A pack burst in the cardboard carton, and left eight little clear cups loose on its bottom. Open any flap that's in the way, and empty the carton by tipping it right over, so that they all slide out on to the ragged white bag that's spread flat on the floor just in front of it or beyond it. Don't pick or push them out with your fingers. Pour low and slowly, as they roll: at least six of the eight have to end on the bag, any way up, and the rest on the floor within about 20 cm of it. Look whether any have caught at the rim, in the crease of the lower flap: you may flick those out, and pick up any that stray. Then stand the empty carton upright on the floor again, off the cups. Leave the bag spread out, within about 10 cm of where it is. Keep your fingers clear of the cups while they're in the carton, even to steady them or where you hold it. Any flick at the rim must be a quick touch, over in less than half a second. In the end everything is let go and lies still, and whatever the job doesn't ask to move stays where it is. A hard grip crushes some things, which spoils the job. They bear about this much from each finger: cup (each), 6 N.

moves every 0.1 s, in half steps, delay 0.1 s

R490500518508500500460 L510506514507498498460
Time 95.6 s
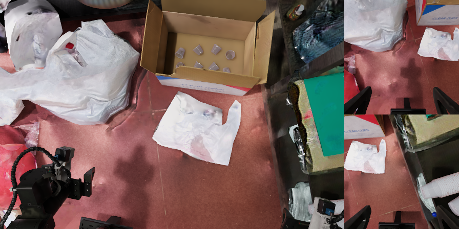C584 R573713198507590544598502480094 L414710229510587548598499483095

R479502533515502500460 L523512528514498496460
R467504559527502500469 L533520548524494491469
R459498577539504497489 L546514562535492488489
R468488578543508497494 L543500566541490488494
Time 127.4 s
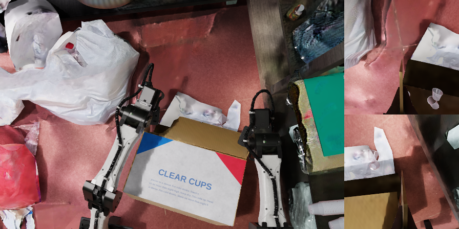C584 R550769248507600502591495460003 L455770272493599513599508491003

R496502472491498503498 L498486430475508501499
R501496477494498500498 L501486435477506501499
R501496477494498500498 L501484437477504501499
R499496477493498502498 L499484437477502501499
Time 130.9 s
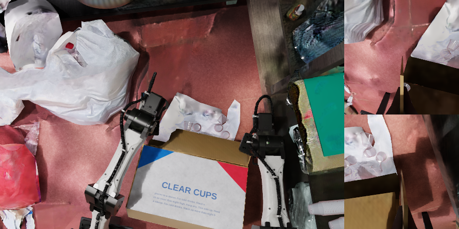C584 R550773241498600493593499463003 L453766259481598500598519499003

R482474509515494507498 L475444478511488512499
R483472507513494506498 L476444476509486511499
R482472505513494506498 L474442475509486511499
R482472505513494506498 L474442475509486511499
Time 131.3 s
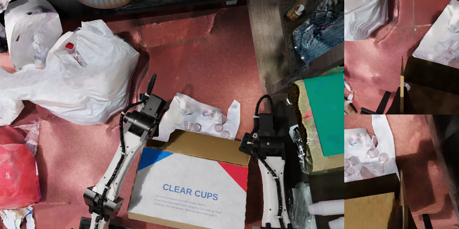C584 R549773242496600495593502464003 L452763258479598501598521501003

R482472503513496506498 L475446478509488511499
R484470504511496505498 L475450480507488511499
R484472504511496505498 L477454480508490509499
R482472503510496503498 L476456482506490508499
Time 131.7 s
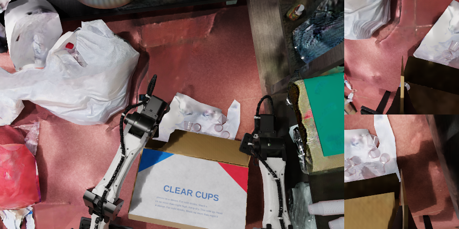C584 R549773242495600496593503465003 L452762258477597502597523502003

R482472503510496503498 L474456482506490508499
R482472503510496503498 L474458482506490508499
R482472503510496503498 L474458482506490508499
R482472503510496503498 L474458482506490508499
R480468498511498505498 L473450479510490509499
R477464493515498507498 L472442477512492510499
R473458485519500508498 L470426474515494511499
R471452485522502509498 L470416476519496512499
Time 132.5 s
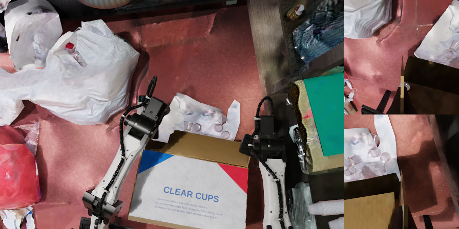C584 R549773240494600497593504464003 L452760256476597503597524502003

R469450486527504508498 L469412478524498512499
R467452486527504508498 L467414477524498512499
R466458489527504508498 L466420481524498512499
R464462495527504508498 L467424486524500512499
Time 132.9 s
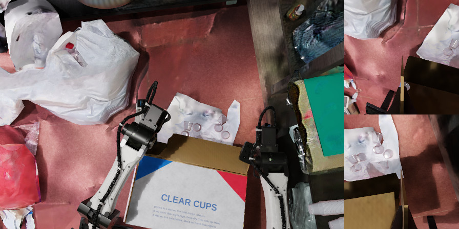C584 R547768235491600504592510462003 L451752254474596510596526501003

R466468500523502507498 L468436490522498511499
R469472505521502507498 L469444492518498510499
R473478513515500505498 L471460497512496508499
R474484517511498504498 L470472501508494507499
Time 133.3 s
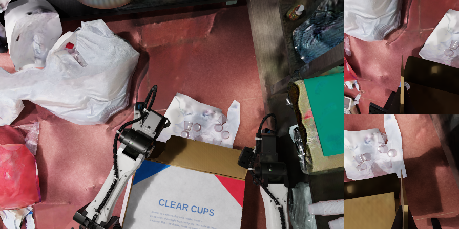C584 R545766233489599509591514461003 L450747252472595515596529501003

R466496527503496503498 L464490508501492504499
R461506538495492503498 L456504514494492505499
R462506536495494503498 L458504514494492505499
R462518528491494503498 L462518513488494505499
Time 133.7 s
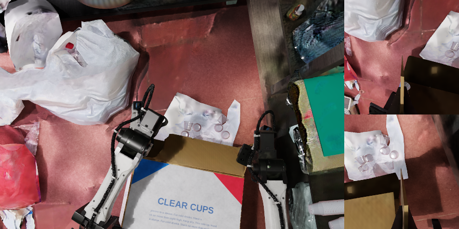C584 R544766237489599509592514462003 L448746254471595515596528503003

R467522511484494504498 L468526509484496505499
R467520511482494503498 L467528506482496505499
R465518506482492503498 L466526502482496505499
R466514496482492503498 L466520494482498505499
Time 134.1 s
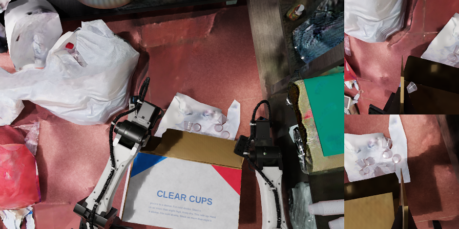C584 R542770242489599505592512463003 L446750258471595512596528504003

R465510491482492503498 L468514490482498505499
R466510489482492503498 L469512486482498505499
R466510487484492504498 L469512484482498505499
R465510485484492504498 L469512480482498505499
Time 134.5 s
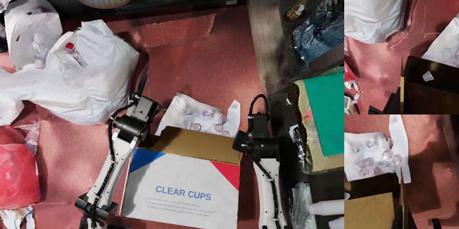C584 R542771245489599501592511463003 L445753260472596509596528504003

R467510484484492504498 L470510480482498505499
R467508484486492504498 L470506480484498505499
R468508482486494504498 L473504479484498505499
R469506478488494505498 L474502475486498506499
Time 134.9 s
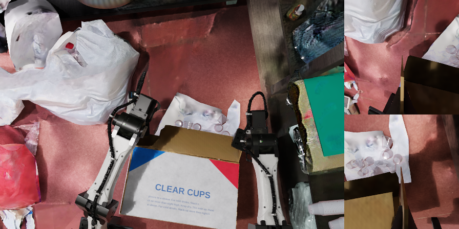C584 R541772246489599498593510463003 L444755261472596508596527504003

R469504480488494505498 L474500475486498506499
R469504480491494503498 L474498475486498506499
R469504480491494503498 L474498475486498506499
R469504480491494503498 L472498475486498506499
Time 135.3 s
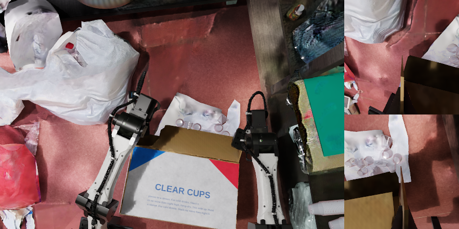C584 R541772246489599497593509463003 L444755261473596508596527504003

R469504480491494503498 L474498475486498506499
R466484475495494503498 L469486472491500503499
R463462470500496500498 L464472468496500501499
R459418462512498495498 L459446464508502494499
R458372460528502490498 L456414466523504488499
R472336481545504484498 L468388488541506483499
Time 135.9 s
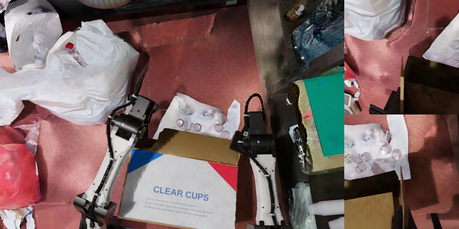C584 R539771242490599495593508464003 L442755257473596505596527504003

R489324507558506482498 L486384517553506477499
R511346533562508482498 L505406544560506477499
R524374545562510483498 L515430559558504476499
R528392559564508484498 L520438571561502479499
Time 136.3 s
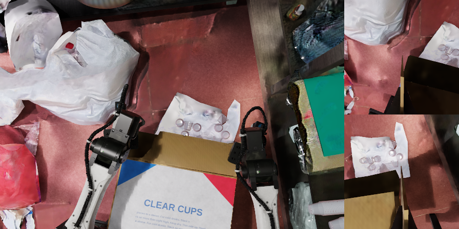C584 R538748239498599515593507464003 L441739254483596524599516505003

R530392572570508484498 L521428582565498480499
R527380588576506484498 L520412592571496480499
R525366602582504486498 L517396601578494478499
R516384591570502490498 L507408586566492483499
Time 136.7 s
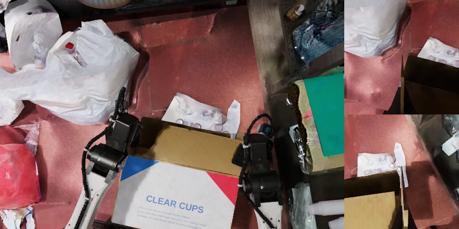C584 R542740243506594532593507463003 L445735260492591541600507504003

R515380599573500489498 L505400592568490483499
R517372608576502490498 L507392600572490483499
R512382596569500492498 L504400589566490483499
R514370605578502491498 L503386599573488481499
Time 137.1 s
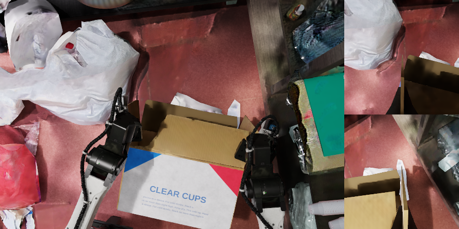C584 R544733251511588547593508464003 L447731268496583555600502504003

R507380586569500494498 L496392580564488484499
R508368597577500495498 L497380591572488483499
R506372583569502494498 L493386577564488484499
R508360595580502493498 L495376591575488481499
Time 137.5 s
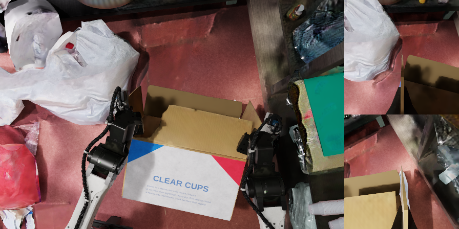C584 R546730258513581558594510466003 L449728275498576565600498504003

R506366581573502495498 L493380577568488483499
R509354593581502494498 L495370591577488480499
R507358580575502496498 L493372575569488481499
R505362566568502498498 L490376566562490482499
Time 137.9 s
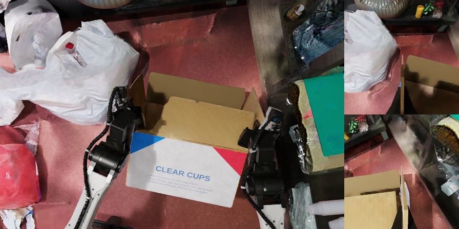C584 R547728264514573567594511468003 L450725281500567574600495504003

R505354577576502496498 L491368577571490480499
R504362568570502497498 L491378569565490480499
R504366560566502497498 L491382562560490481499
R509352574575502496498 L493372575569490480499
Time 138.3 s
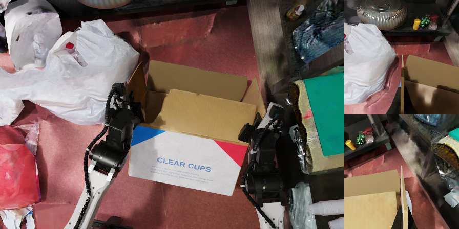C584 R547725269515565574594513470003 L451722285501559580600494504003

R508360568570504497498 L493380569565490480499
R507366559566504497498 L491386562560490481499
R511368573574504498498 L495388576568490477499
R513366588583504496498 L496390593577492476499
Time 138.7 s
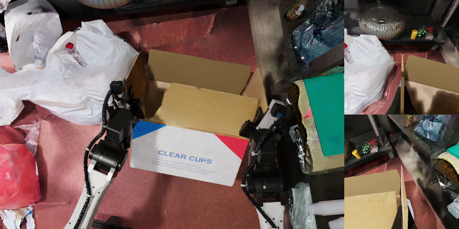C584 R548720273515557581595515471003 L451717289501551586600492503003

R513370581579504495498 L496394587573492474499
R513370592587502496498 L498396596580492472499
R508370569576502496498 L492396573571492474499
R511366579587502496498 L493392584580492472499
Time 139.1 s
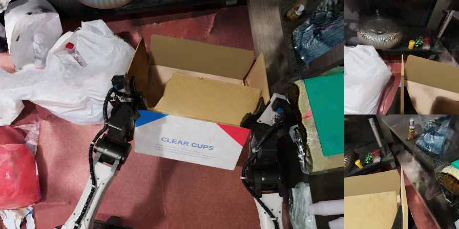C584 R550720282517545587595517473003 L453717298503539592599490501003

R508362561578502497498 L488390565573492474499
R504360547574502498498 L486388552567492475499
R507364552581502496498 L484394558573492472499
R510368568592502495498 L488400574585494470499
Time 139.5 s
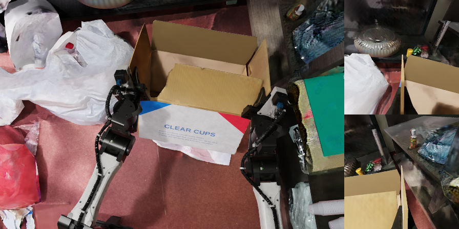C584 R551721288518535592595518475003 L454718304504529596599488500003

R513382579603502492498 L490416585596494467499
R512390575609502492498 L489426582601494464499
R509392557611502493498 L486428567605496464499
R509382545620502491498 L483420553612496463499
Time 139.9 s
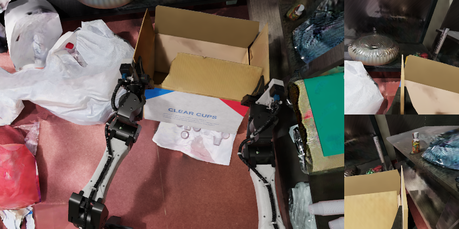C584 R553731300518522596596518478003 L456728316504515599599486498003

R505356525616502492498 L481392536607496464499
R503348509604500495498 L477378520596496467499
R499340497591500497498 L472374504585496468499
R494330486576498496498 L466368487572496470499
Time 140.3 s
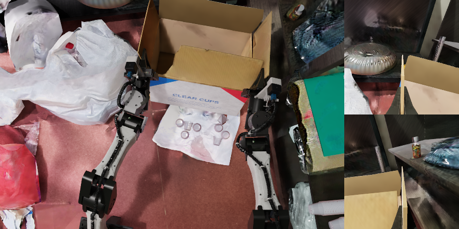C584 R555737307519502598596519481003 L458733324506497600599484494003

R489326480568498498498 L462362480563494471499
R490324478565498499498 L462360480561494471499
R490324478565498499498 L462360480561494471499
R490324478565498499498 L462360480561494471499
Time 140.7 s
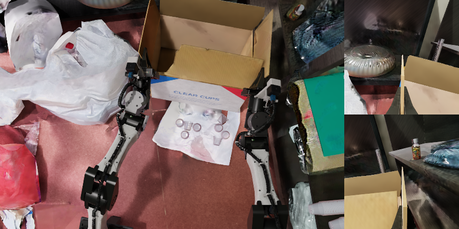C584 R555737307519498598596520481003 L459734324506493600598484493003

R490328478563498499498 L463364478559494472499
R491342476558498501498 L465372479556496473499
R492392479561498500498 L470418482558496474499
R495442484563498501498 L474462488560496475499
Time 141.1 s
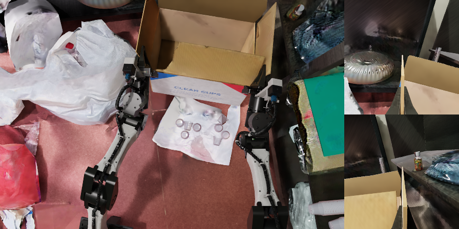C584 R554729308519489598597519483003 L458728324505484599598481492003

R496466486559498499498 L476482488557496478499
R495506484552496501498 L476508482550496482499
R495518475548496500498 L479516475545496484499
R495502469548496500498 L478500468546496485499
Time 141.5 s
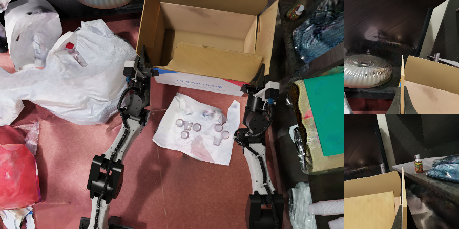C584 R555735309519478596597520485003 L457737327505473596597477489003

R494484465550496501498 L480482464546496485499
R493476469542496500498 L481472467540496487499
R494472473538496499498 L482468471535494490499
R495468475532496499498 L481462473530494490499
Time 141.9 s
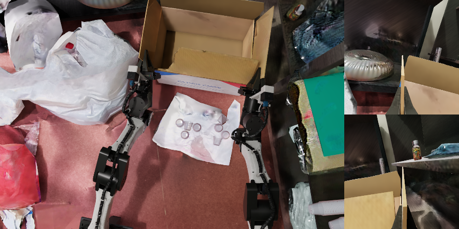C584 R554746309519474595597520486003 L457748327504470595596476488003

R494480477525496499498 L482474478525494493499
R496488480521496500498 L483482480521494494499
R495498482518498501498 L485490481516494495499
R495502484516496501498 L484494483516494495499
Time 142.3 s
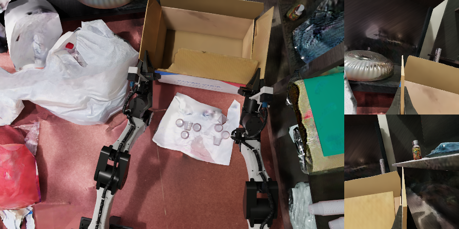C584 R554747309519473594597520486003 L457749326504468595596476488003

R496508484513496500498 L484500485514494496499
R496512486510498501498 L486504485511494497499
R496518486508498500498 L486508485509494497499
R495524488506498502498 L485512487507494498499
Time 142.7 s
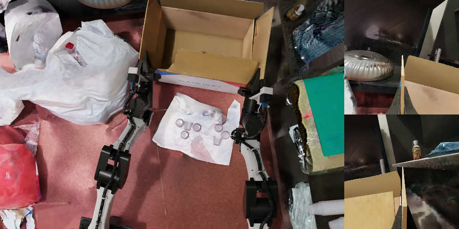C584 R554748309519472594597520486003 L457749326504468595596476488003

R497528489506498502498 L485518487506494500499
R497532489 L485520487504494499499
R497532489 L485520487504494499499
R497530489 L487520488504494499499
R497530489 L487520488504494499499
R497530489 L486520490504494499499
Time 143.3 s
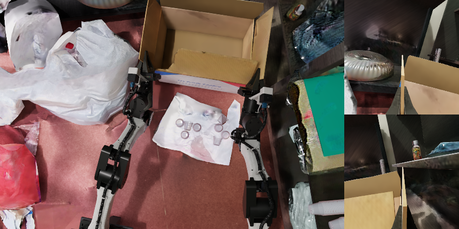C584 R554748309519471594597520486003 L457750326504467594596476488003

R497530489 L486520490504494499499
R497530489 L487520488504494499499
R497528491 L486516490504494499499
R498522493 L488512492
R497522495 L489512495
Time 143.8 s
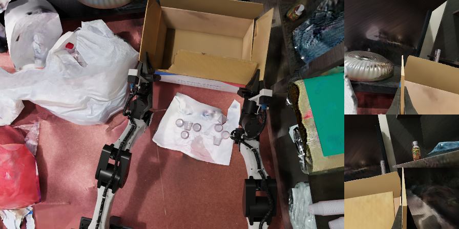C584 R554749308519469593597520487003 L456750326504465594596476487003

R497522495 L489512495
R499522497 L489512496
R498522499494498500498 L490512497
R497522501492498500498 L492512500
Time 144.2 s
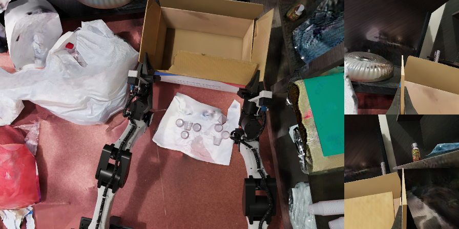C584 R554749308519466592597521488003 L456750325504464593596476487003

R497522501492498500498 L491512501
R499522504492498500498 L492512504
R499522504489498501498 L492512504496496501499
R499520504489498501498 L492512504496496501499
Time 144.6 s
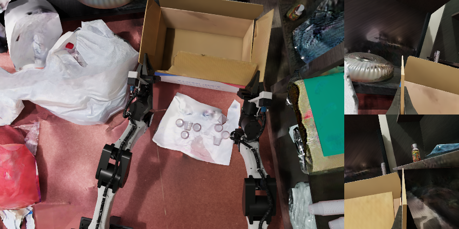C584 R554748307519466592597521488003 L456750324503463593596476487003

R499522504490498499498 L494512505
R498520506490498499498 L494512505494498500499
R498520506490498499498 L496510505494498500499
R498522506489498501498 L496510505494498500499
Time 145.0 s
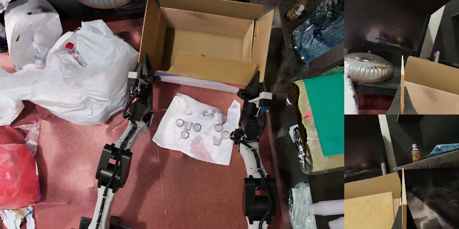C584 R554748307519465592597521488003 L456750324503463593596476487003

R511498505494504498514 L480484504502496494519
R522476503499508497510 L466456502510494486519
R521476500497510497511 L467456498509494486524
R528470496499512496500 L477454493510500486511
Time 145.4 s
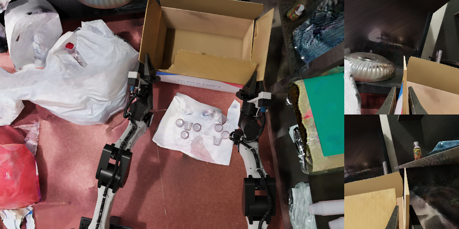C584 R553750307517466593597522490013 L455751324501464593597476490022

R529468480495512496508 L482452476508502488512
R528458465495512496507 L483442459506504487507
R525438441494510498516 L480420435506506487508
R521410425499510497513 L479374420512506483500
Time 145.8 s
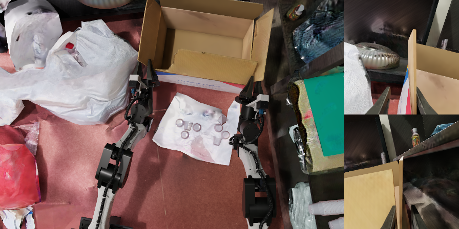C584 R552759303517477596597520488024 L454763320501475597597479493037

R522390444509510497507 L480350442523504480500
R525380472520510496500 L485346468532504477500
R528392492522512496500 L489360488534504477500
R525414466511510497511 L491380462521506479505
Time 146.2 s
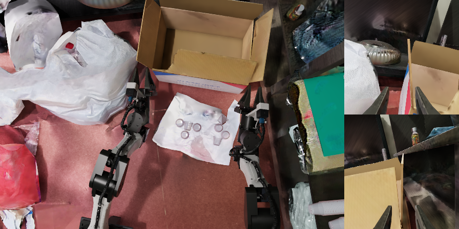C584 R551756295515482597597520488034 L452760313502480598598480494041

R520416437503508497511 L493384433514508483505
R516406428503508497506 L492376424512510483500
R518392455514508496506 L500360452524508478506
R516388461516508496506 L511358457524510478506
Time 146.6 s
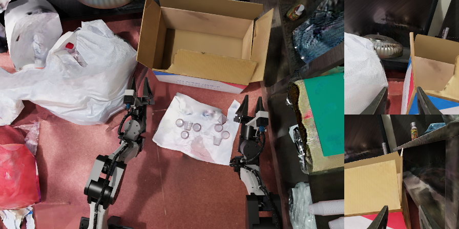C584 R550756286514490599597520489045 L450761304503488599598482495046

R515404459509508497500 L517372453519512481500
R513412450505508497500 L515380444514512483500
R512406460507508498500 L516376455514512481500
R517414472508508496500 L514384467514510481500
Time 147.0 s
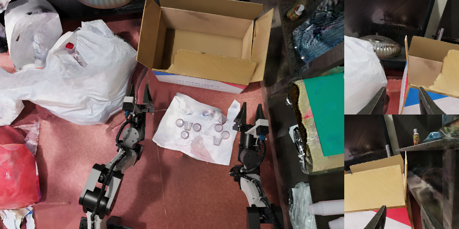C584 R548751279511491599597521491049 L451756297505491599598483493050

R522430477506510495500 L511396472514510481500
R525442480504510495500 L510406476512508483500
R524444482501510496500 L507410477512508483500
R524440484504510495500 L509404478514508481500
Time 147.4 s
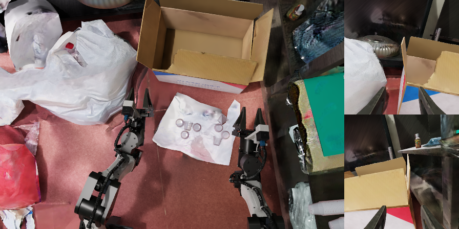C584 R547747275510492599597522492049 L451753293507494600598484492050

R522434484506510495500 L509400478514508481500
R522436484506510495500 L509400478514508481500
R523440486504510495500 L510402482517508480500
R526444491506512494500 L508406488517508480500
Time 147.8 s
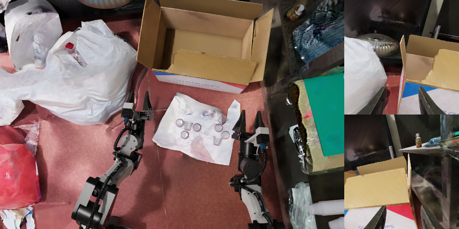C584 R546746273509494599597523493049 L452752291507497600598485492050

R528446496506512494500 L507412492519508481500
R528450498506512494500 L507412492519508481500
R528450498506512494500 L506408494519506479500
R528448498508512494500 L506408494519506479500
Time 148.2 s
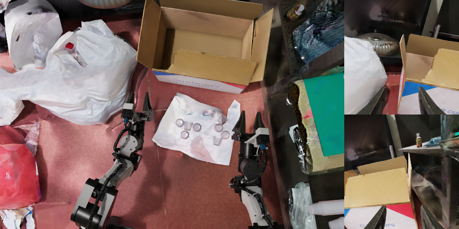C584 R546745272509495599597523493049 L452752290508497600599485492050

R528450498508512494500 L506414494519506481500
R525464499506512494500 L508434496515506484500
R520484502504510495500 L507460498509506490500
R516496503501508496500 L506480500506504494500
